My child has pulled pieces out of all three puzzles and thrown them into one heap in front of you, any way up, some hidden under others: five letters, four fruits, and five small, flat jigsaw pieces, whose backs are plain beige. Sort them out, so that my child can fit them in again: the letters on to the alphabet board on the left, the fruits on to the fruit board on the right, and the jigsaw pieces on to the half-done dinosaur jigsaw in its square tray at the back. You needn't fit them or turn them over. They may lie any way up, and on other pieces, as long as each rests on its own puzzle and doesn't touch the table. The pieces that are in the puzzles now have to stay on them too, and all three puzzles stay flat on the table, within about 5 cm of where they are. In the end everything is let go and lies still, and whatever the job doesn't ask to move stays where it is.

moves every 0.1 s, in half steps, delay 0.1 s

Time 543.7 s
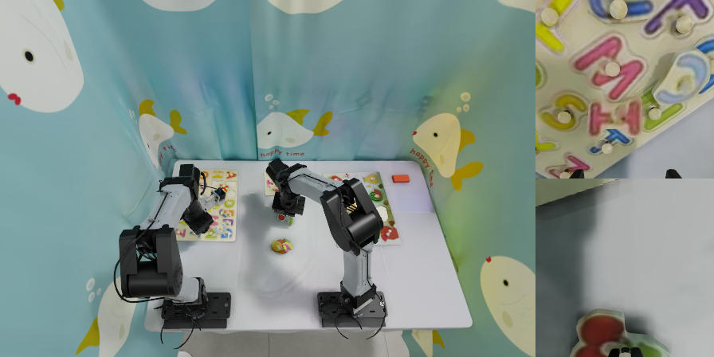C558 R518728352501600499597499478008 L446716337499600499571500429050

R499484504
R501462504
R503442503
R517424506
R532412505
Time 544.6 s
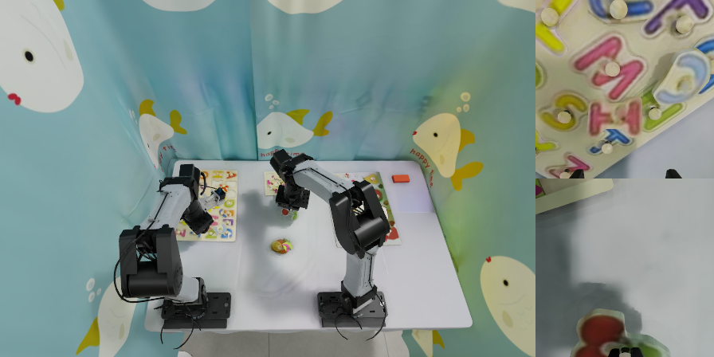C558 R522719353502600496597498477008 L446716337499600499571500429050

R505472504
R502472505
R500474506505498504500
R498478506505500504500
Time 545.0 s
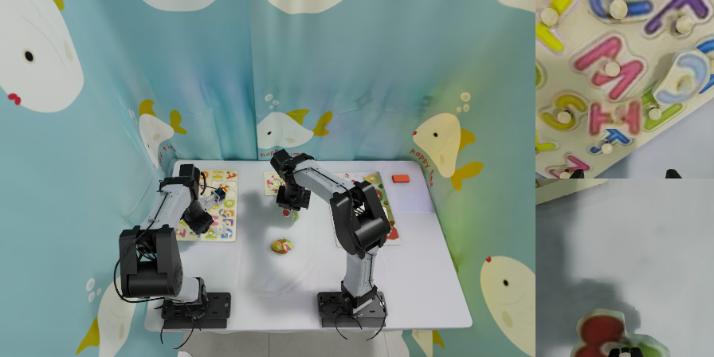C558 R522717352502600497598498479008 L446716337499600499571500429050

R499488504
hold
hold
hold
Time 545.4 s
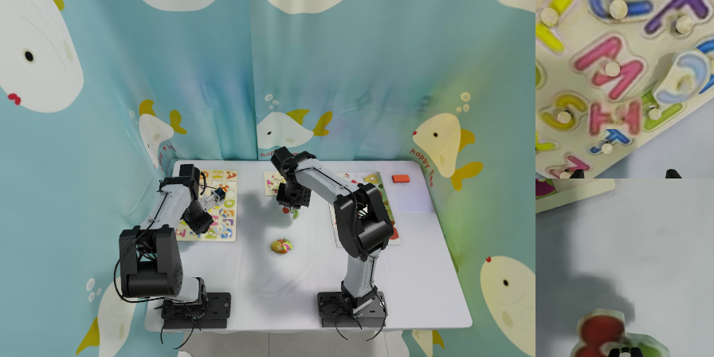C558 R522715353500600498598499479008 L446716337499600499571500429050

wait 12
R526502511500492500493 L529498495500486500510
R550502521500486500493 L556498490499472502510
R570502530501480498493 L580498483499460502506
R574502530501476498493 L583498480499448502500
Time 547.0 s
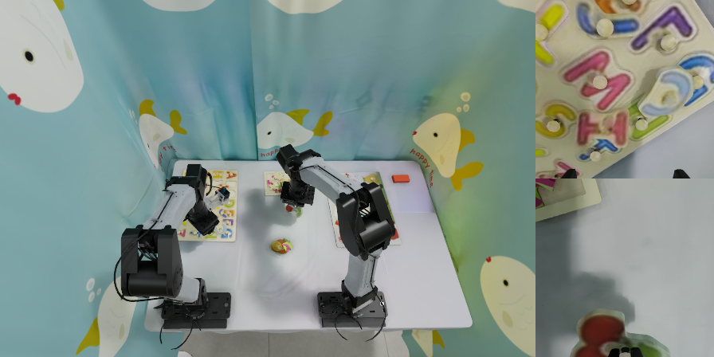C558 R528715356500600498598500480008 L454716337499600499574500433059

R572502529501470498493 L577496478499440502500
R571502529501468498493 L577494478501436503500
R572502529501466498493 L577494478501436503500
R572502531501466498493 L579494481501436503500
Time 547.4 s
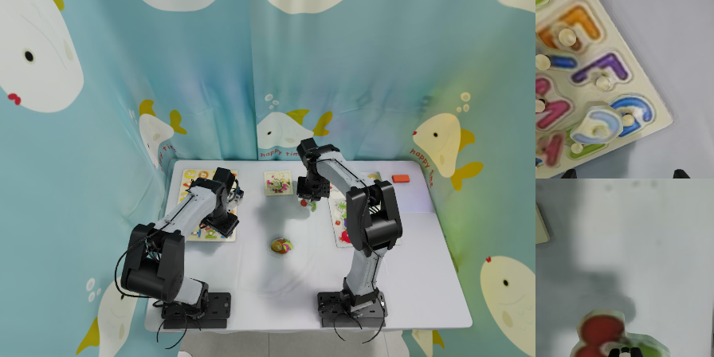C558 R540715361500600498599500489008 L468716333498600498587500451059

R572504531499466497493 L577494484501434503500
R572504531499466497493 L580494488501434503500
R572504529499466497493 L583492493501434503500
R574504525497466497493 L584492491501436503500
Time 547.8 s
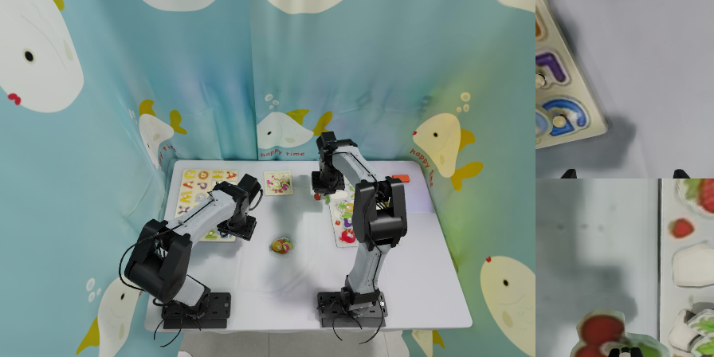C558 R554715368499600500600501502008 L483716330498600498597502478059

R573504523497466497493 L584492491501436503500
R573506523494466498493 L582494488501436503500
R569516520494464498493 L582494488501436503500
R567526519494466498493 L582494488499436502500
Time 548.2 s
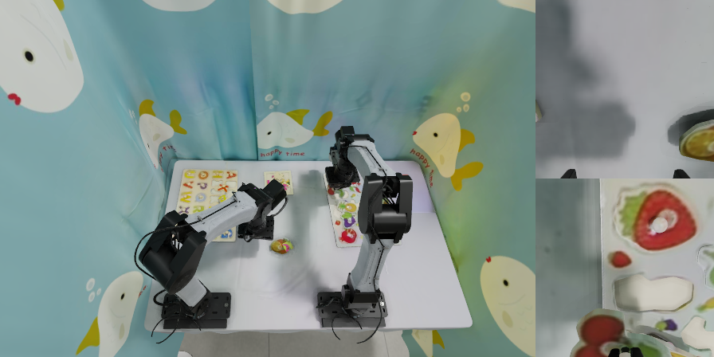C558 R565715373500600501599500512008 L495716328498600498600502500059

R542524506494472498493 L555494494499452502500
R528534503496474499493 L549496492499454502500
R519540507499476497493 L544496490499458504500
R516548508499478497493 L548496491501460504500
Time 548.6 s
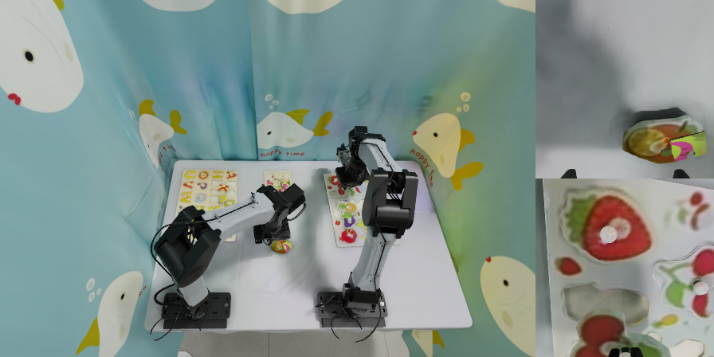C558 R572719374500600500597500523008 L505716326498600497598502521059

R510544501496484499493 L534496493499472504500
R508534494496488499505 L525496494499474504500
R505526491496492499500 L518496496499476504500
R501522490496494499500 L523496495499480504500
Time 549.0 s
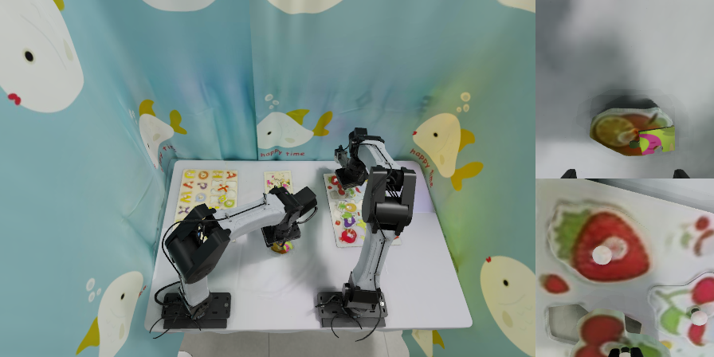C558 R573722376500600500596500528008 L511716325498600497594502533059

R499522489496496499500 L521498495499482504500
R500522487494496498500 L519498494499484504500
R501522485494498498500 L515498494499486504500
R501522485494498498500 L515498494499486504500
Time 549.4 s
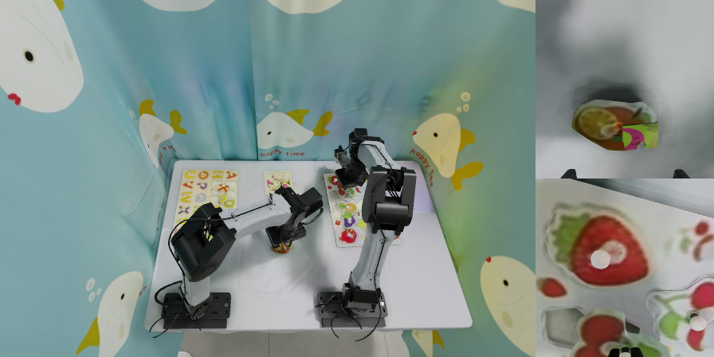C558 R573723376500600501596500529008 L514716325499600497592502539059

R501524485494498500500 L515498494499486504500
R501522485494498500500 L510498495499490504500
R500520487494498500500 L503498497499492504500
R500520487494498500500 L499498497499496504500
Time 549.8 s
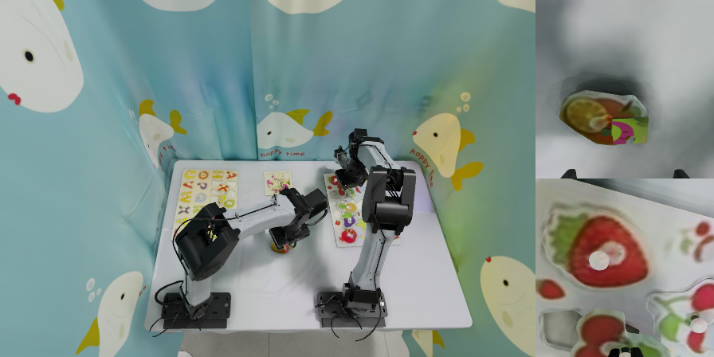C558 R573723376500600501596500529008 L516716324499600497590502543059

R498520487494498500500
R498518487494498500500
R500516487
R499510491
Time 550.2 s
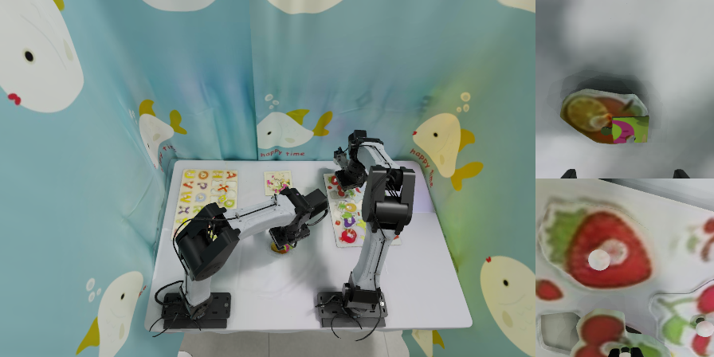C558 R573725375500600499596500529008 L516716324498600497590503544059

R501504496
hold
hold
hold
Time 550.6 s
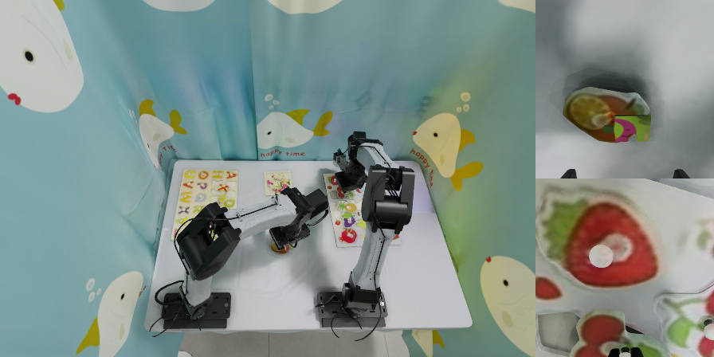C558 R573726374500600498596500530008 L516716324497600496590504544059

hold
R500500500501500498514 L498524499501498503500
R500498500500500500511 L495548496
R500486500500500500507 L493562496
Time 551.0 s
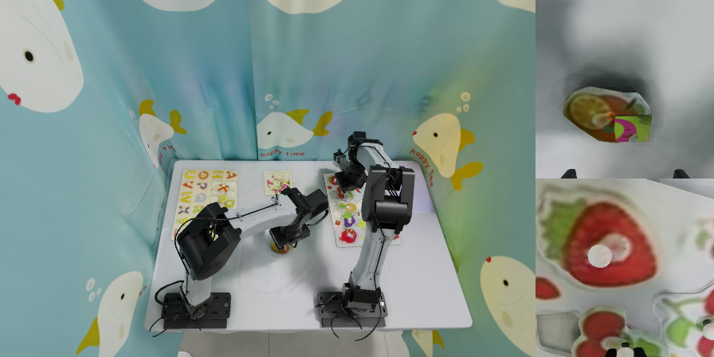C558 R573726374501600498596500530020 L516718323496600496589505545059

R498476499 L491566497
R497450490 L497550503
R496426482 L502538507
R496428486 L502526507
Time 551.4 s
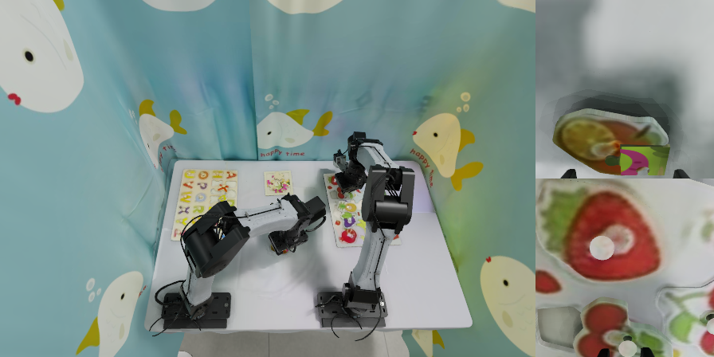C558 R573724372500600495596501530020 L516725323496600496589506545059

R498434495506500500500 L499520504
R499450504509500499500 L495516502
R499464504506500500500 L494512500
R499466504506500500500 L492512499
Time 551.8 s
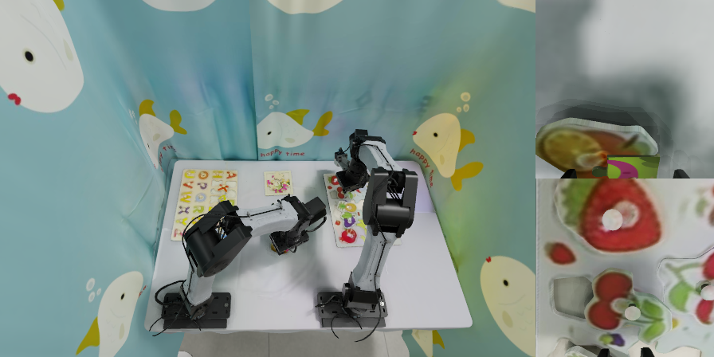C558 R573721371500600495596501530020 L517726323497600496589504545059

R499468504506500500500 L490512499
R500470506506500500500 L490512499
R499476508 L492510499
R498488506 L496506501500500500463
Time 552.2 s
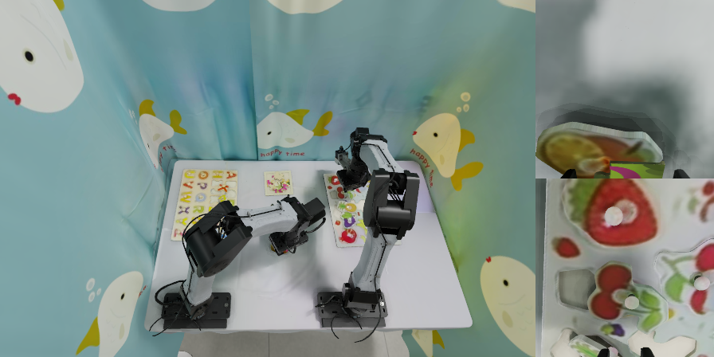C558 R573717372501600498596500530020 L515727323496600496589505545059

L499504502500500500463
R499504497 L499502502500500500480
R501504498 L499502502500500500487
L501492503500500500487
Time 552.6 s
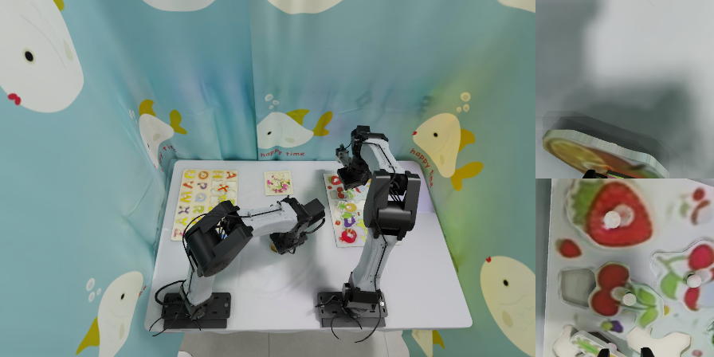C558 R573716372501600498596500530020 L515728323496600497589505545036

R500504500 L503482503500500500487
L503466503
L504452506
L506450508
L502452511
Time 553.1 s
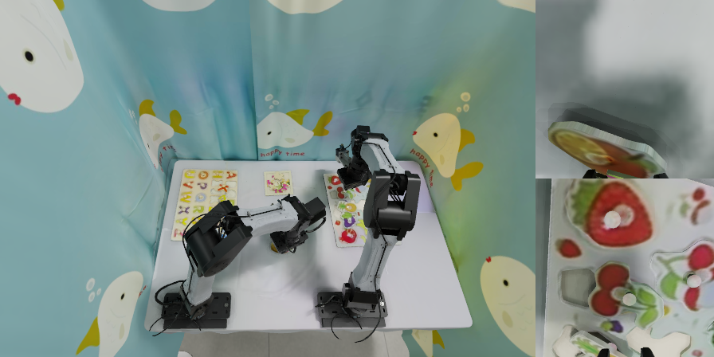C558 R573716372501600498596500530020 L516725323495600496589506545036

L500456513
L499458516
L500458519
L500460519
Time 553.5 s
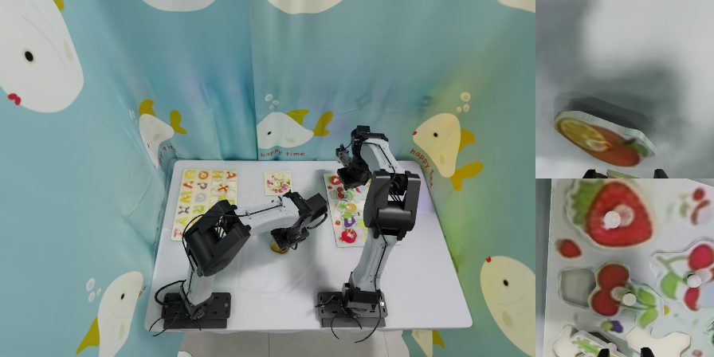C558 R573716372501600498596500530020 L516722325495600496589507546036

L500460517
L500460517
L500466513
L501472511
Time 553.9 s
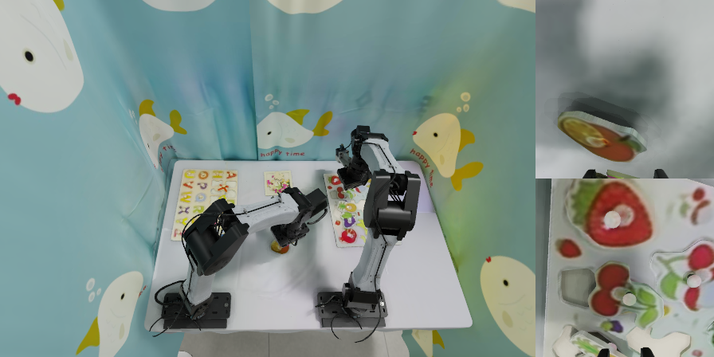C558 R573716372501600498596500530020 L516720326495600496589506546036

L502476507
L502476507
L504476508
L504476508
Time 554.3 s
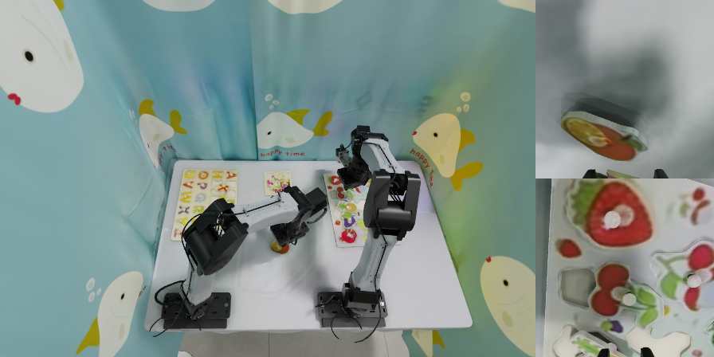C558 R573716372501600498596500530020 L515719326494600495589507545036

L504478508
L501484504
L499488502
L502490501
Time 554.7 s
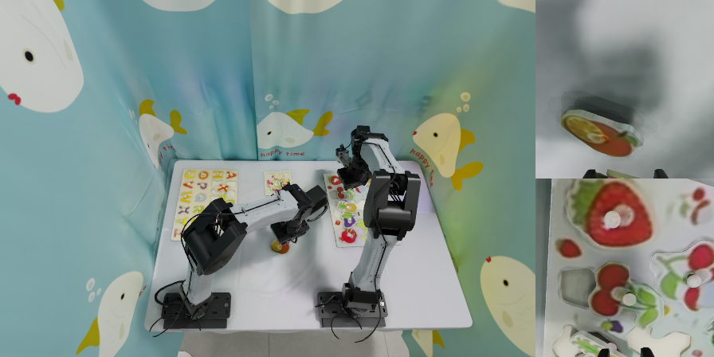C558 R573716372501600498596500530020 L516717327495600496589506545036

L502494501
hold
hold
hold
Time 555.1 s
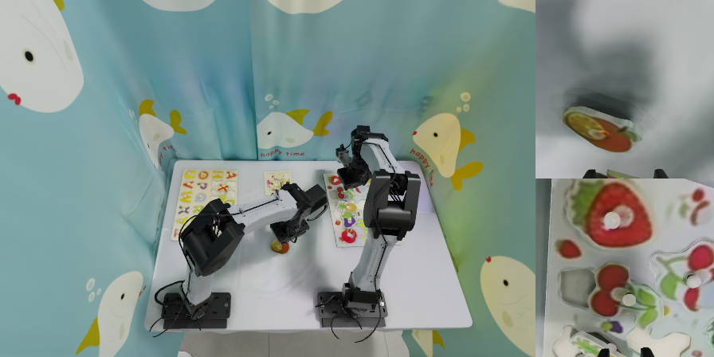C558 R573716372501600499596500530020 L516717327496600496589505545036

L497500528501516498490
L492500559501534496490
L488502583501548496490
L486512588500556500490
L485526581499562504490
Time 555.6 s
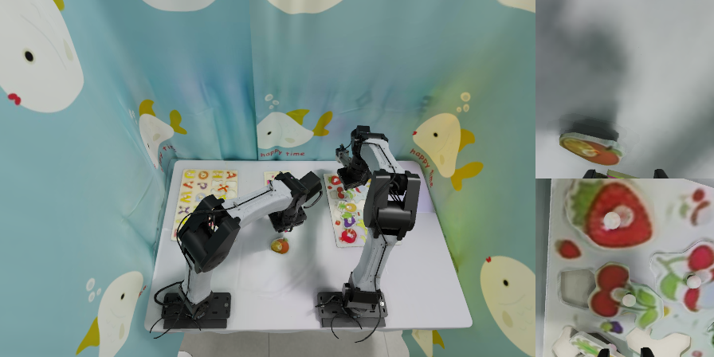C558 R573716372501600498596500530020 L515713341501600501596499528036

L482530576497566508490
R477500481501502498540 L481528578498566506490
R454500463501506498540 L485526581499568504490
R437496449501510498540 L485526581499568504490
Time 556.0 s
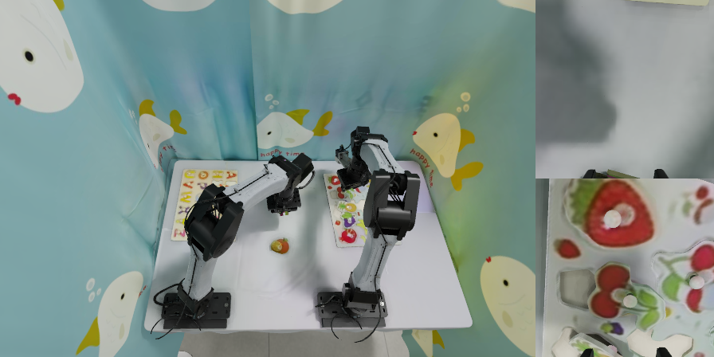C558 R571720369500600495596501529059 L512713354501600502600499503036

R425476453508512496525 L485528581498568506490
R426466464512514496516 L487530580498566506490
R431468461512516496500 L485530580498566506490
R432476458510518495500 L483532579498566506490
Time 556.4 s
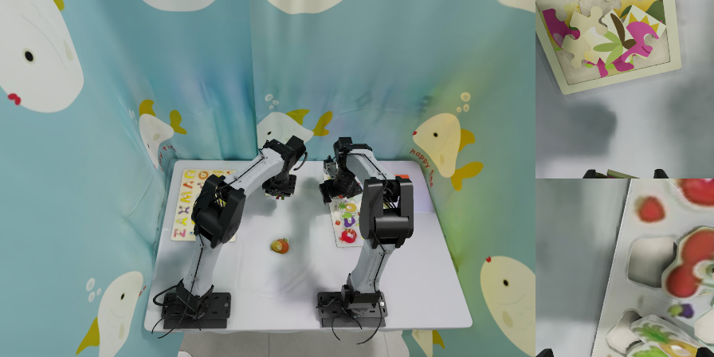C558 R558719360502600494596500528083 L511713369502600505597499474036

R433480454510520495500 L483532579496566505490
R433480456510520495500 L486538578496566505490
R433478456510520497500 L487544576496566505490
R434480458510520497500 L488568559496566505490
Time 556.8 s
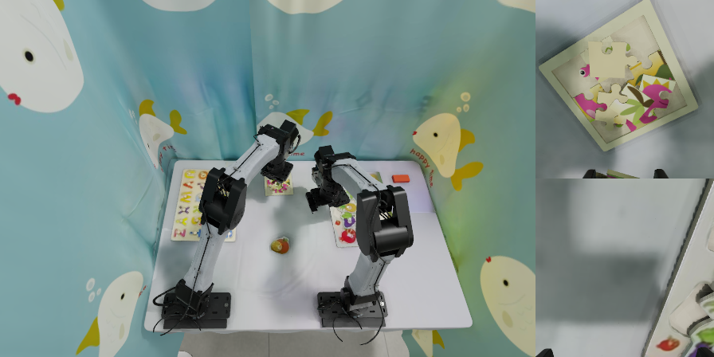C558 R547718351504600495597498523083 L508713384503600507585502447036

R435480454510522497500 L491590545496566507490
R433482454508522496500 L495588521494550504505
R434482452508522496500 L504576514495532502500
R434482452508522496500 L509554510498518499500
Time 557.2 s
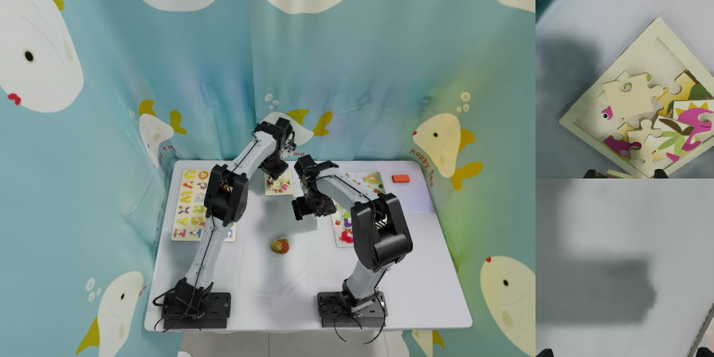C558 R533718342505600495598496518083 L506720389501600506569503427036

R437482449508522496500 L511544506496510499500
R438482447508522496500 L508544503496506499500
R440482446508522496500 L508544501
R464484462506520496500 L508544503
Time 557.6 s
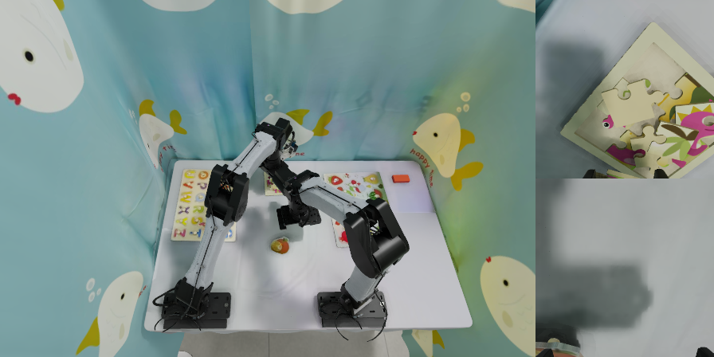C558 R523718335506600496599495514083 L506720389502600506567504425036

R469484466506520496500 L506544500
R472484469506520496500 L505540498
R471482469505518498500 L503530497
R477482475503512497500 L503514497
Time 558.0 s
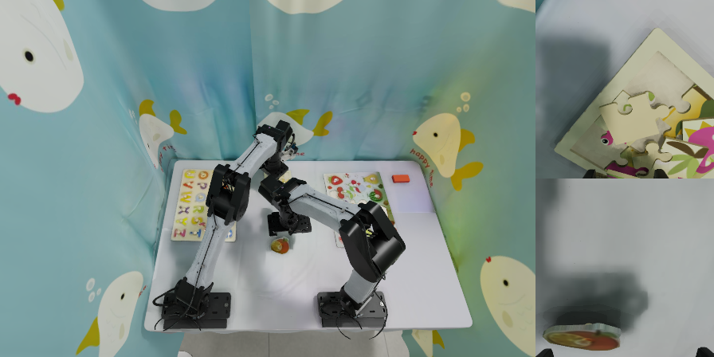C558 R517718330507600497599493508083 L506726390501600505566503425036

R483482481503512497500 L505502498
R484482486505512498500 L503498497
R477484486504508499500 L501498496
R484484492504506499500 L501498496
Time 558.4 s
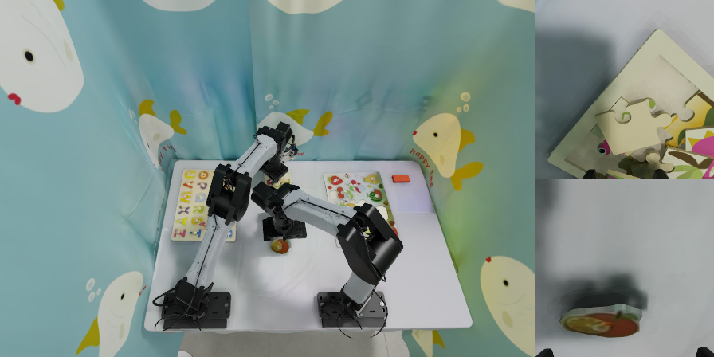C558 R514717326508600497600492505083 L507726389502600505566502425036

R492484499504506499500 L501496498
R497484503504506499500 L501496498
R497486503 L500494500
R497486503 L500496500
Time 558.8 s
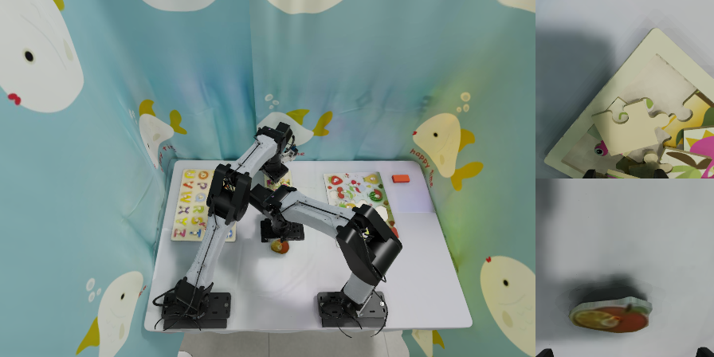C558 R513717326508600497600492504083 L507727389502600504566502425036

R497486503 L500496500
R499486502 L500494500
R500490500 L500494500
R502494501 L500496500
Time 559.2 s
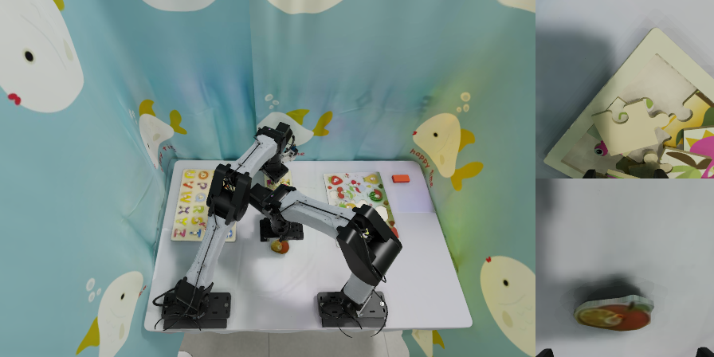C558 R513716326508600498600492502083 L507727389502600504566502425036

R502494501 L500496500
R499494502 L500496500
R499494502 L500496500
R497496501 L500496500
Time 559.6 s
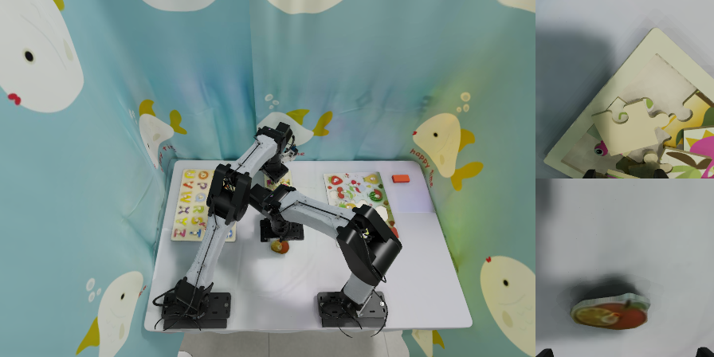C558 R513716326509600498600491502083 L507727389502600504566502425036

R497496501 L500496500
L500496500
L500496500
L502496501
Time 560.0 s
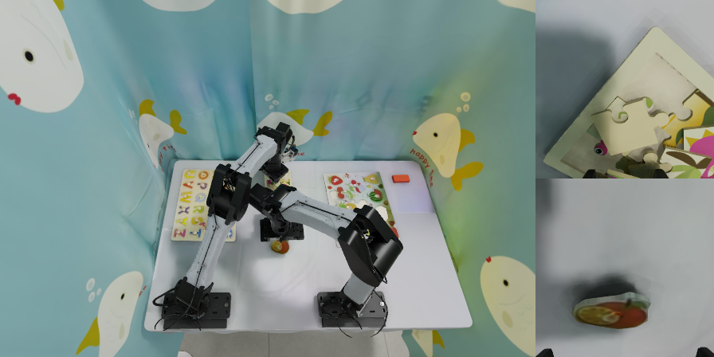C558 R513716326508600498600492502083 L507727389501600504566502425036

L500496500
L501496503
L501496503
L501496503
L501496503
L501496503
L501496503
L501496503
L501496503503498499514
L501496503501498498511
L501484503501498498507
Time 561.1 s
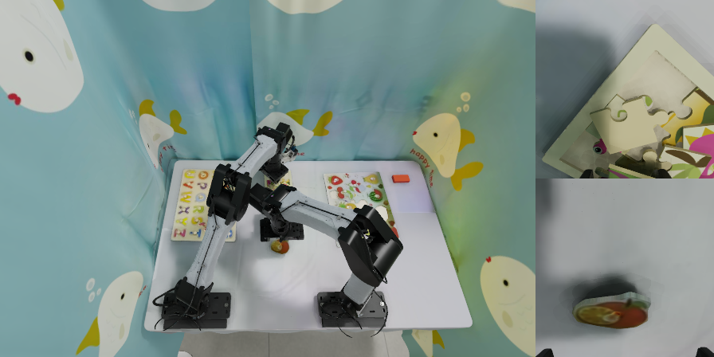C558 R513716326508600498600492502083 L507727389501600504566502425047

L501472503
L489450501
L476438496
L449446489
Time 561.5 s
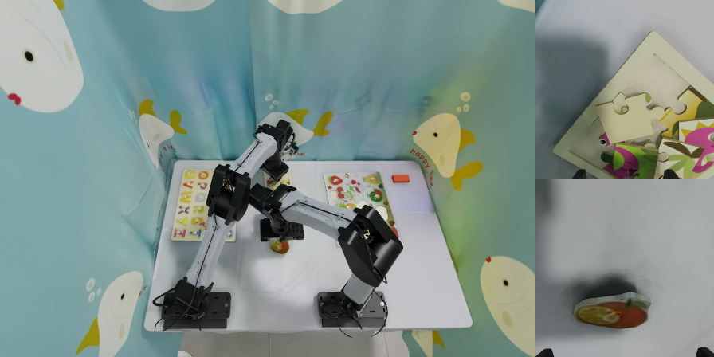C558 R513716326508600498600492502083 L507722390502600505566502425047

L426452487
R493512491 L412468485
R485524482 L411486488
R488540481498502499500 L417500490
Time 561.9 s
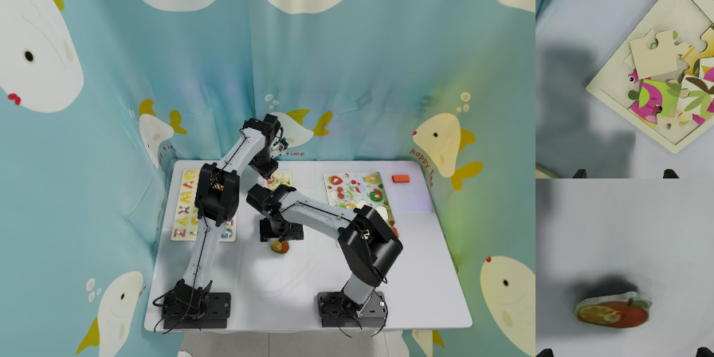C558 R511716325507600500600493503083 L492715387501600503568501427047

R499556485 L422504492503506499500
R510568489496506494500 L422502492503506499500
R511574491496504494500 L422496494505506498500
R511566493496502494500 L422494494505506498500
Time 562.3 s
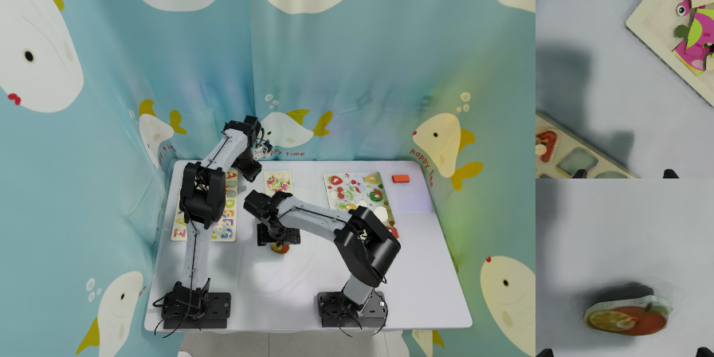C558 R510721324507600500600493502083 L480716385501600503568501427047

R508554494 L420496492503506497500
R508540496 L449498495503506499500
R508534494495502496500 L475502498501506498500
R511530493496502494500 L498504499501508498500
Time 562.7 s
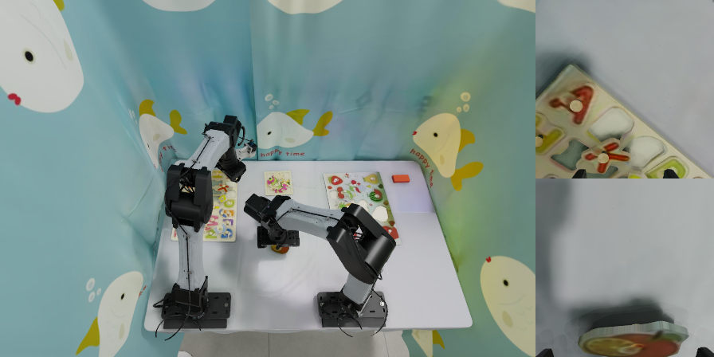C558 R510725325506600501600494502083 L469714384501600504569502427047

R514530490494502494500 L505506498501506498500
R517528489494502494500 L504506495
R517528487493502491500 L504506495
R517528487493502491463 L504502495
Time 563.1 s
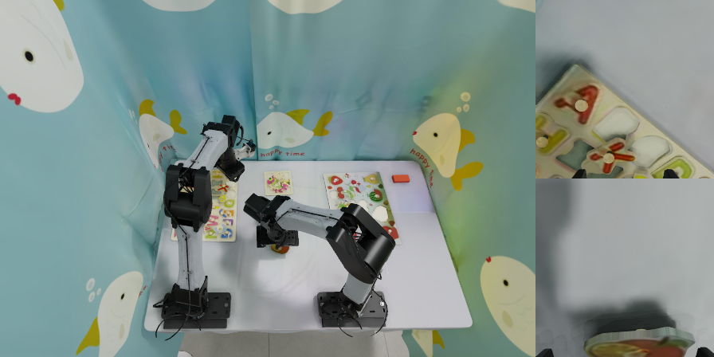C558 R510726325507600500600493502075 L469715384502600504567502426047

R514524490494502494463 L504498499
R511514493497502497480
R508512494497502497488
R506502496497502497488
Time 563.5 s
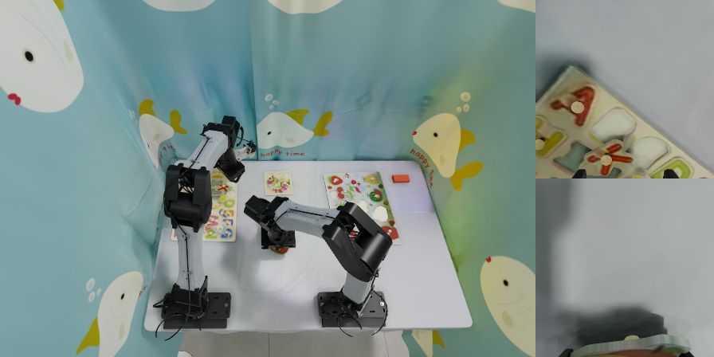C558 R510727324508600499600492502060 L470715384502600505567502426047

R503492497497502497488
R505472498
R507458498
R506450500
R506446506
